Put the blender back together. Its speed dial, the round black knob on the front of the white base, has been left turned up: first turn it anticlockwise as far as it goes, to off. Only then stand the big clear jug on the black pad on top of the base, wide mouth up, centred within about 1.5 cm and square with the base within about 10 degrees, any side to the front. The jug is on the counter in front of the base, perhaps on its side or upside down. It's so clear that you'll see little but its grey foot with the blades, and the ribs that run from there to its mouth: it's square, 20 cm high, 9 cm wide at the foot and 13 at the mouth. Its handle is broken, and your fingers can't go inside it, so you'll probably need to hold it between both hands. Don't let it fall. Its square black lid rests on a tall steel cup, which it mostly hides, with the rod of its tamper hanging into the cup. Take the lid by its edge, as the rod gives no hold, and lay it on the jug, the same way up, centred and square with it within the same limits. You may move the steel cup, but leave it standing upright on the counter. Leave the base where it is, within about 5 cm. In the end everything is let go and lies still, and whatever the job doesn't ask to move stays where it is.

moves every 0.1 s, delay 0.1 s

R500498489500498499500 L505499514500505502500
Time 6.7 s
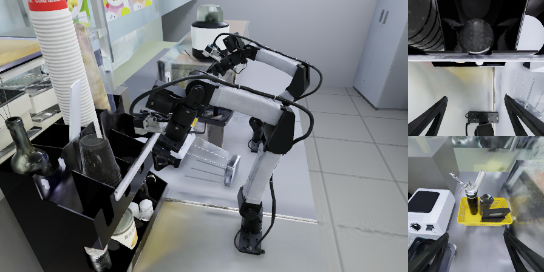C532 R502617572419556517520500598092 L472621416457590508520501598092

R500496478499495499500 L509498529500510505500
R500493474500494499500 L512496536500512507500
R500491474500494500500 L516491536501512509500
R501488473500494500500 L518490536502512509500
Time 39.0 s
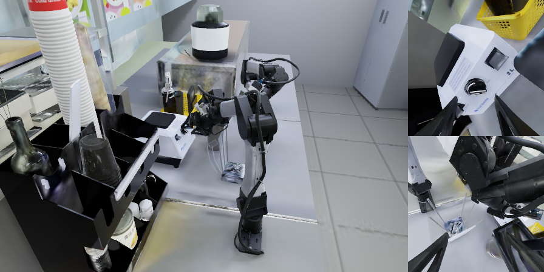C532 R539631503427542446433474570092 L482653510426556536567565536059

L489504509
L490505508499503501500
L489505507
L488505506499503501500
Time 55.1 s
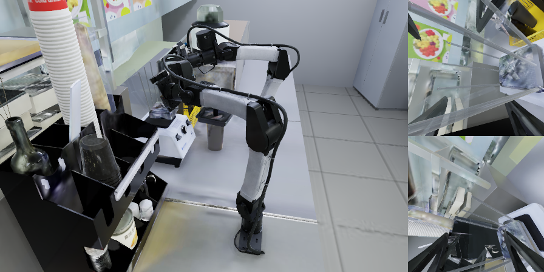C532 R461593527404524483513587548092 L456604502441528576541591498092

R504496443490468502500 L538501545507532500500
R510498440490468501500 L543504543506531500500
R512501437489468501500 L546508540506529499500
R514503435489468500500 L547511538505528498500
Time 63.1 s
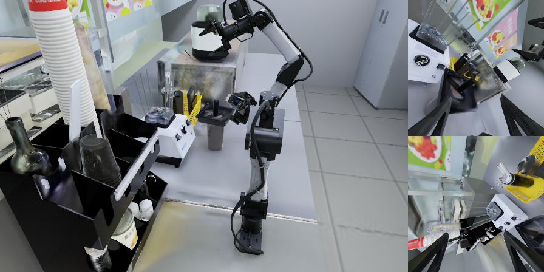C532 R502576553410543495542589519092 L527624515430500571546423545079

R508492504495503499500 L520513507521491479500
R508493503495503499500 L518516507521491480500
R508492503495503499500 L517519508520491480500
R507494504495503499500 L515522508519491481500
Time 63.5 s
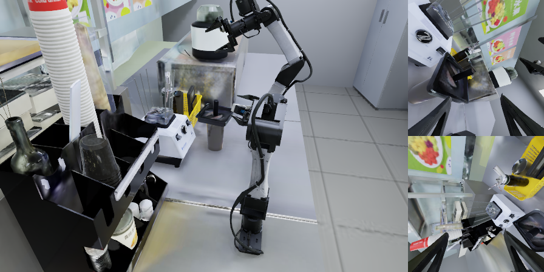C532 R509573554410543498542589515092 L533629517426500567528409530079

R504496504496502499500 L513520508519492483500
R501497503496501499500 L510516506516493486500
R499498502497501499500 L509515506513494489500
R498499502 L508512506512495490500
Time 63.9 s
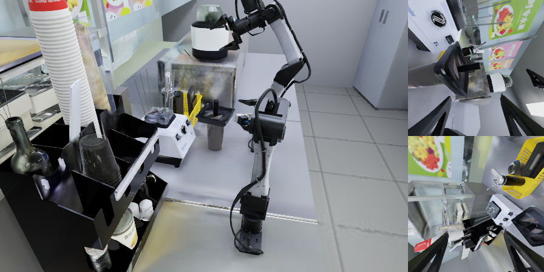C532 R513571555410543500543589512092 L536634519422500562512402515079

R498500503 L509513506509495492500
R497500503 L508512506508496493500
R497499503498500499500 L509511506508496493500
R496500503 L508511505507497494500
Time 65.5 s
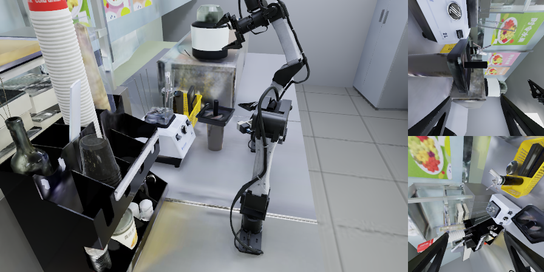C532 R515570555410544502544590509092 L538639521419501559500400502079

R494503503 L502502501
R494503504
R494503503
R494503503
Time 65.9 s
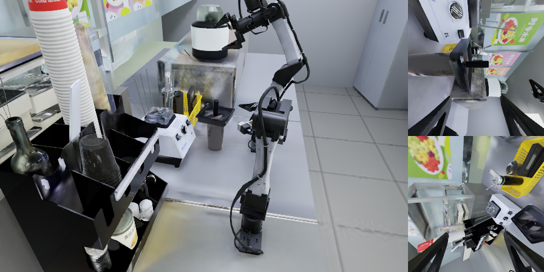C532 R515570555410544502544590509092 L539640521419501559500400502079

R494503503 L495512503499500501500
R494502503 L489523505497500502500
R494503503 L485529506496501502500
R494502503 L482530504495501502500
R494502503 L482518509497501502500
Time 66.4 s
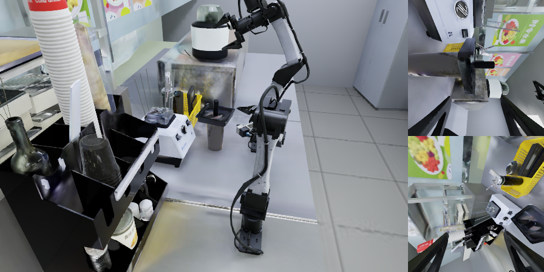C532 R515570555410544502544589509092 L537645523418501558500400501079

R494502503 L482506515499502501500
R495502503 L481501516
R495502502 L481498518
R495502502 L482500517498503501500
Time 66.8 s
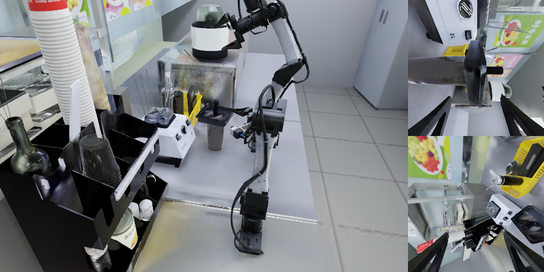C532 R515570555410544502544589509092 L531648526418501557499400501079

R495502502 L482502517498503502500
R495502502 L487501514498503502500
R495502502 L491501510498503501500
R495502502 L496499504
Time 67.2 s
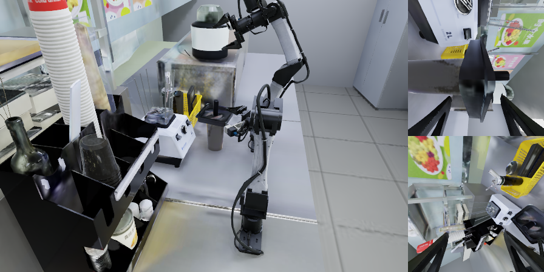C532 R515570555410544502544589509092 L526648530418501557500400502079

R495502502 L497499500500501501500
R495502502 L497498499501501500460
R495502502 L497499499500501500460
R495502502 L497500499499501501460
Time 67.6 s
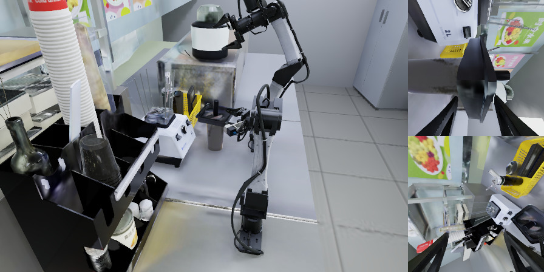C532 R515570555410544502544589509092 L526648530418501558499400501049

R495502502 L497500499499500501461
R495502502 L497500499499500501473
R496501502 L496500499499500501474
R496501502 L496500499499501501474
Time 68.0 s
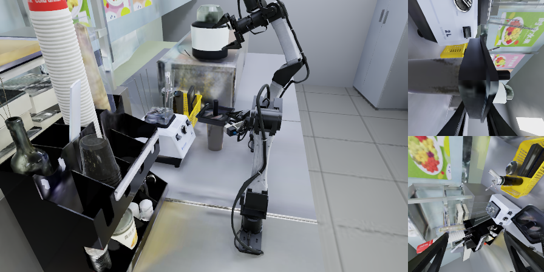C532 R515570555410544502544589509092 L526648530418501558499400502027

R496501502 L497500499499501501474
R497501501 L499486499
R497501501 L502471500500501501490
R497501501 L500447498
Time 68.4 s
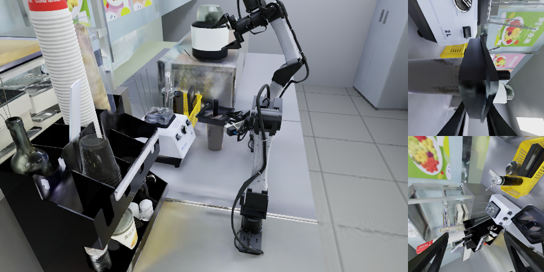C532 R514570556410544502544589509092 L526648531418502558500400503027

R497501501 L500427496504501500490
R497501501 L500411495507501499490
R497501501 L500409494508500499490
R497501501 L497414493506501499490
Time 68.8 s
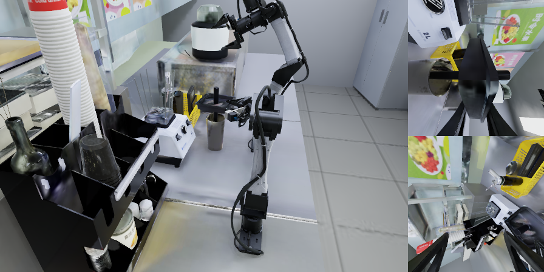C532 R514570556410544502544589509092 L526630531418503558500400506027

R497501501 L494419493505502500490
R498501501 L481429482504505500490
R498500500 L469439472503508500490
L467447472503508500490
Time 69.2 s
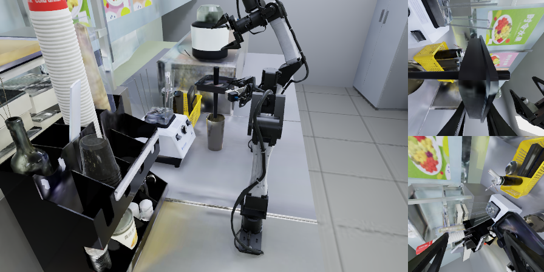C532 R514570556411545502545589509092 L524609528419503559500400506027

L474451479505508500490
L483457486504508501490
L484458488504508501490
L478446482504508501490
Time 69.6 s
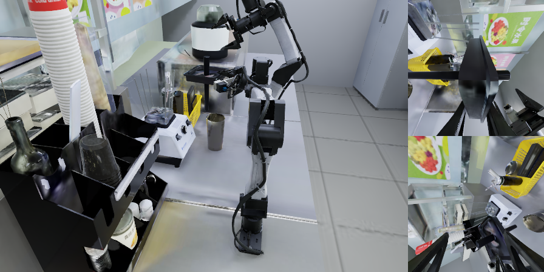C532 R514570556411545501545589509092 L515597522422503562499400505027

L472434477505507501490
L469428477505507501490
L471431481504507501490
L472433483503508502490
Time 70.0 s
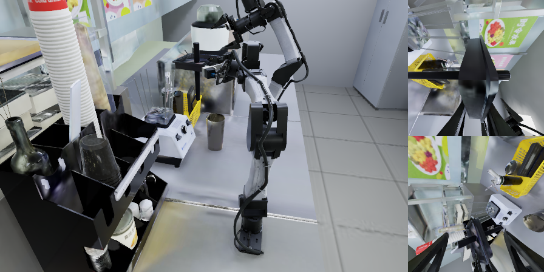C532 R514571556411545501545589508092 L504581516423505564498400506027

L473434484503508502490
L471438487502507502490
L470443489502507502490
L463450494502507503490
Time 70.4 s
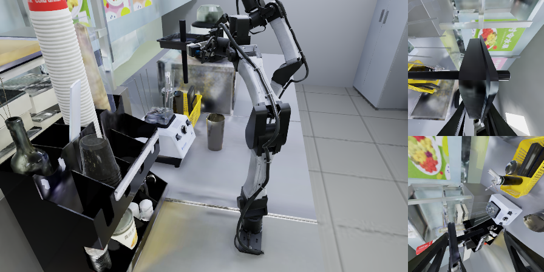C532 R514570556411545501545589508092 L493560508424504565498400504027

L457455497502507503490
L459474509501506503490
L464490519501506503490
L467502525500506503490
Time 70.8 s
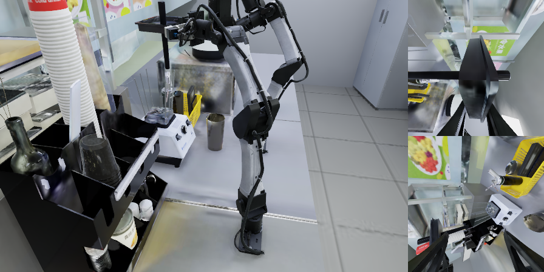C532 R514570556411545501545589508092 L477547507424502565498400501027

L479503517499505502490
L485511513499501502490
L488516510500497502490
L487523507498494501490
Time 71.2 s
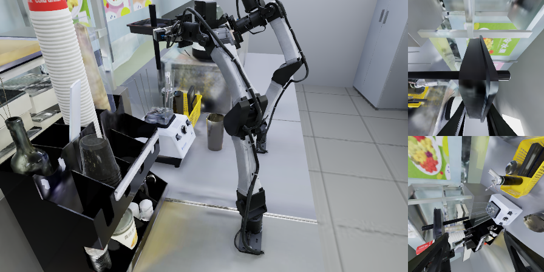C532 R514570556411545502545589508092 L468551515425502567498400501027

L492529500498490501490
L500528494500487502490
L506528490500485502490
L505516485500487502490
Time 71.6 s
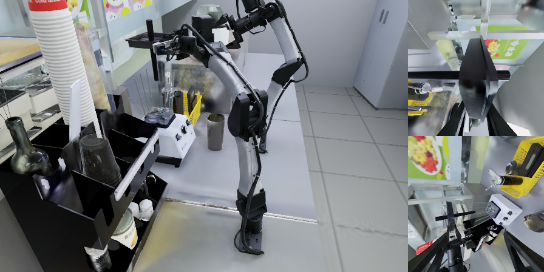C532 R514570556411545502545589508092 L464565521420504560497400503027

L502514484500487502490
L501511484502488503490
L503510486502489502490
L503509486500491502490
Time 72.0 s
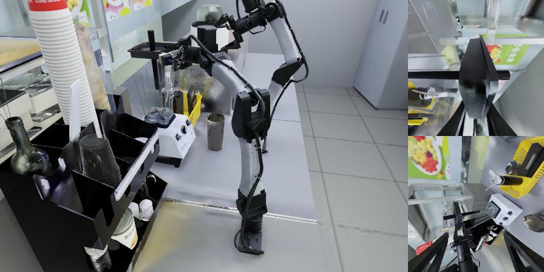C532 R514570556411545502545589508092 L465574521414504551497400503027

L503505487501492502490
L503502487501493502490
L503500487501495502490
L503499487501495502490
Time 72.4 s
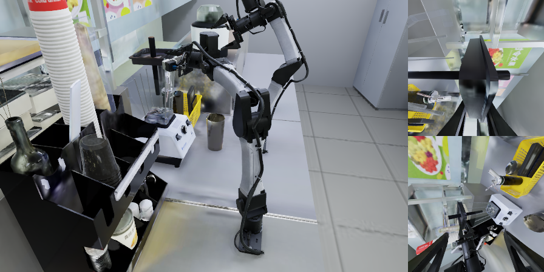C532 R514570556411545502545589508092 L465579521411504545497400504027

L503500488501496502490
L503496489502497502490
L502494490
L501491491
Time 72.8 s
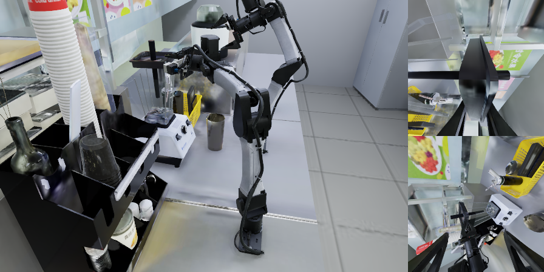C532 R514570556411545502545589508092 L465581520409504541497400504027

L501491492
L501491492
L502491492
L502491492
L501491492
L502491492
L502491492
L501491492
L502491492
L502491492
L501491492
L501491492
L502491492
L499499492500501498490
L497507491499501495490
L497513492500501494490
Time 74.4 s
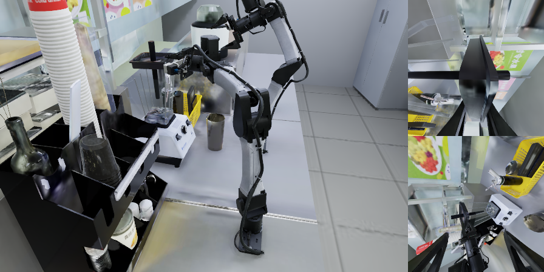C532 R514570556411545502545589508092 L465583520409506541496400506027

L498513493503501496490
L498514493502500499490
L498513492501500502490
L498502493501501496514
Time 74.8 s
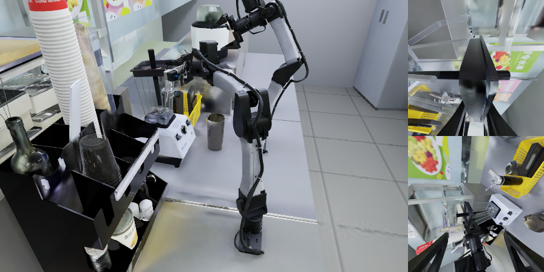C532 R514570556411545502545589508092 L465589520409510540492401506027

L496498496499501490508
L495493497500501485509
L492495502503500484500
L492494503505500484505
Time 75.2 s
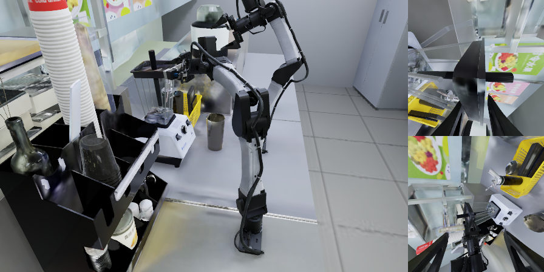C532 R514570556411545502545589508092 L465590519411523539481403512036

L493492503506500484500
L494491502507500488500
L495492503507500491500
L504496499505499495500
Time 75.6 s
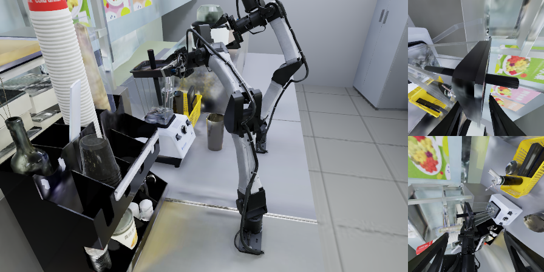C532 R514570556411545502545589508092 L464588519415537539465407512040

L512497496504499498500
L517498493503499500505
L521496491502499500505
L523493487
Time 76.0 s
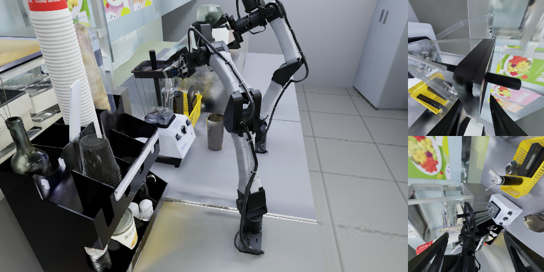C532 R514570556411545502545589508092 L467589520416538539463408510043

L522495486500499500500
L521493482501502502508
L521489480502505505508
L522485478504508507510
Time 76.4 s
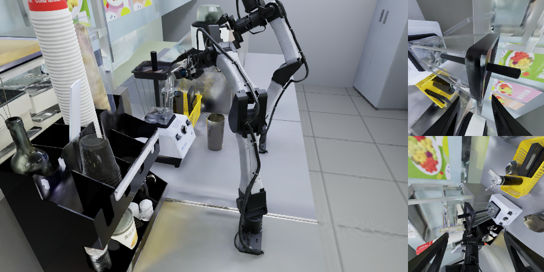C532 R514570556411545502545589508092 L474590519417538541462408511050

L523485479502511508506
L523490480500512507515
L521494484498512506513
L519497487498510506506
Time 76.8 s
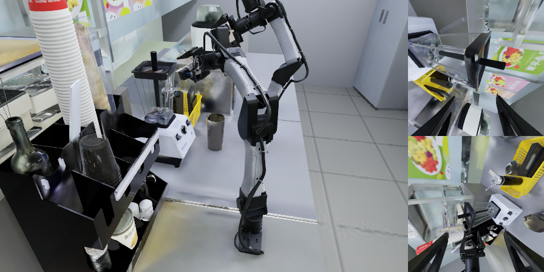C532 R514570556411545502545589508092 L481586513418530549470405508067

L516497490498509505500
L514498491498508505500
L512497491499507504500
L512497491499507504500
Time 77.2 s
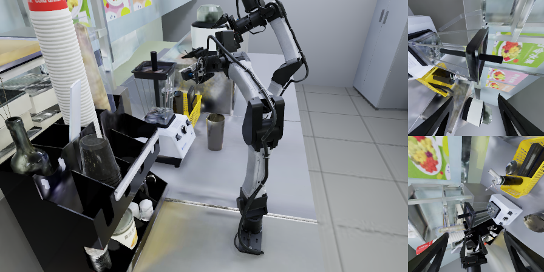C532 R514570556411545502545589508092 L485586511421527555474404511070

L510496492500506504500
L506496493500503503500
L501496494
L500497495
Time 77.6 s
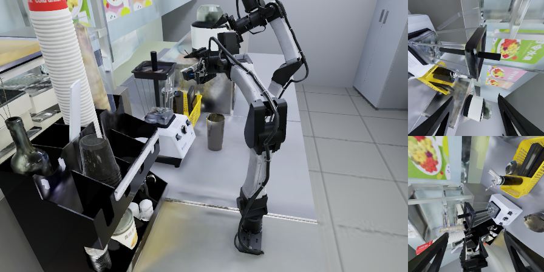C532 R514570556411545502545589508092 L487585510422525557476403511070

L500497495
L500497495
L501497495
L501497495
L501498496
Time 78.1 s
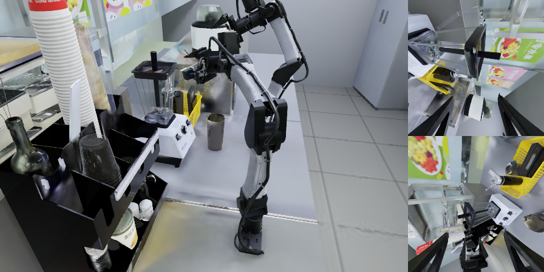C532 R514570556411545502545589508092 L487584510422525558477403511070

L501500497
L500501497
L500501497
L500501497
L500501497
L500500497
L500499498
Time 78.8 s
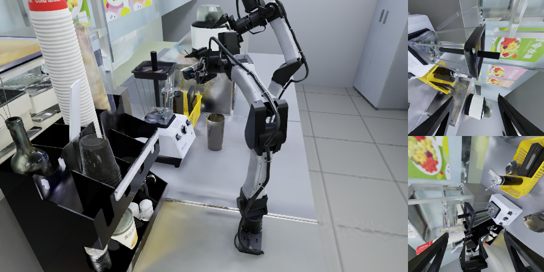C532 R514570556411545502545589508092 L487584509423525558478403512070

hold
hold
hold
hold
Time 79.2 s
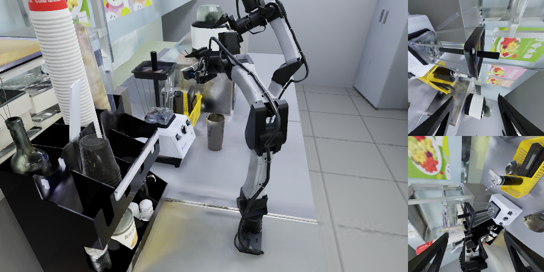C532 R514570556411545502545589508092 L488584509423525558478403512070

hold
hold
hold
hold
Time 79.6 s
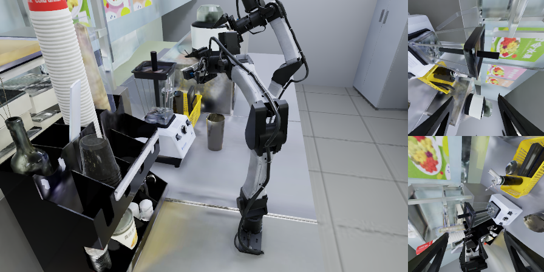C532 R514570556411545502545589508092 L488584509423525559478403512070

hold
hold
hold
hold
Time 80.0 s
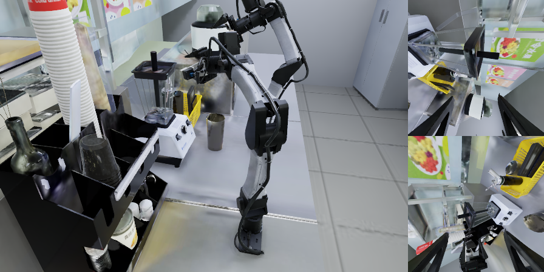C532 R514570556411545502545589508092 L487584509423525558478403512070

done
